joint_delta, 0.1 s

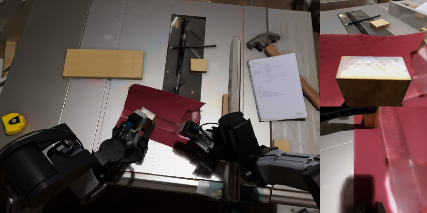R joints 30 92 22 22 -24 -25, 245 -91 15, 32 66 -68, 90 -44 0, 13. L joints -48 119 23 80 -14 -4, 302 32 42, 80 -53 -28, -56 -83 0, 41. Camera -1 -2 849, 40 -1 -92, -1 -100 0

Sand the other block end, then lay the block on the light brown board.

R498514481483519497499 L598515462509601550489
